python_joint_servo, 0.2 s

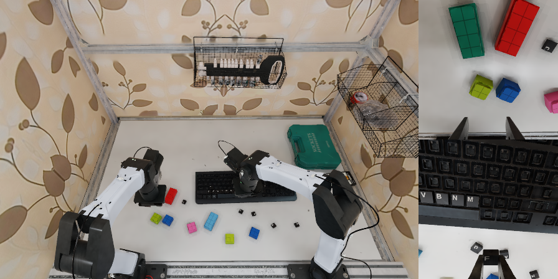R joints 42 107 79 -59 5 34, 271 -80 78, 9 -2 -100, 13 -99 3, 14. L joints -11 81 57 -67 0 -11, 218 262 103, -2 0 -100, 0 -100 0, 36. Camera -123 52 905, 63 1 -78, 0 -100 -1
right.servo_j([0.733, 1.867, 1.378, -1.034, 0.088, 0.598])
right.gripper.move(0.014)
left.servo_j([-0.197, 1.405, 0.991, -1.166, 0.002, -0.199])
left.gripper.move(0.036)

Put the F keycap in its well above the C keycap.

right.servo_j([0.771, 1.988, 1.505, -1.066, 0.152, 0.686])
right.gripper.move(0.000)
